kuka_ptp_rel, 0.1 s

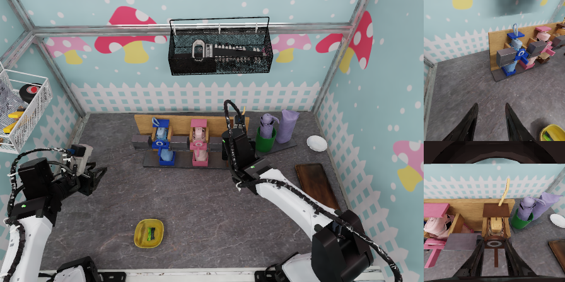R joints 31 80 60 -11 29 16, 399 -157 222, 88 -3 -47, -3 -100 2, 35. L joints 17 52 42 -25 36 23, 297 290 211, 80 -37 -47, -42 -91 0, 43. Camera -116 -70 882, 61 0 -79, -1 -100 0

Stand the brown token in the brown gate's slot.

R: PTP_REL {A1 -0.20, A2 0.56, A3 -0.87, A4 1.52, A5 -0.03, A6 -0.11}
R: GRIP(0.0)
L: GRIP(42.7)
